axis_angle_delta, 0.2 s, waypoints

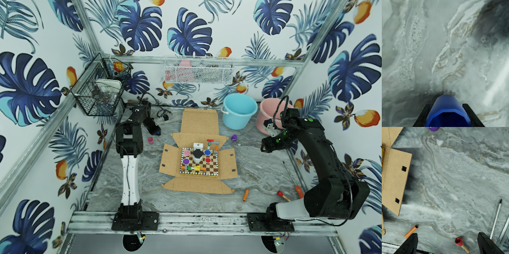R 288 -318 206, 23 7 -97, 25 -97 -1, 71. L 513 277 27, 15 -30 -94, -86 -50 3, 37. Camera -135 84 854, 64 -2 -76, 0 -100 3

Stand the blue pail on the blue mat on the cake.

right position: 0.0 0.0 0.0; gripper: 7.0
left position: -0.7 -0.8 5.7; rotation: 0.01 -0.90 -0.43 3.6; gripper: 3.1
